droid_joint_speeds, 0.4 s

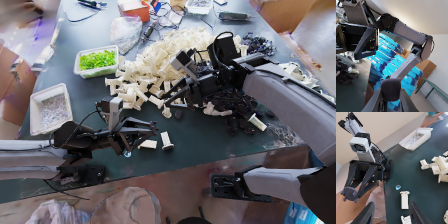R joints 24 80 67 -48 -69 -31, 204 -45 261, -22 93 -30, 88 6 -47, 52. L joints -64 63 10 69 17 -40, 102 1 260, 14 -95 26, -84 2 55, 27. Camera -44 -80 628, 48 8 -87, 8 -100 -5

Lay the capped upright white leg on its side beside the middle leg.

[0.11, 0.38, 0.52, -0.44, 0.57, -0.61, 0.44, 0.16, 0.00, 0.14, -0.41, 0.59, 0.29, 0.76]
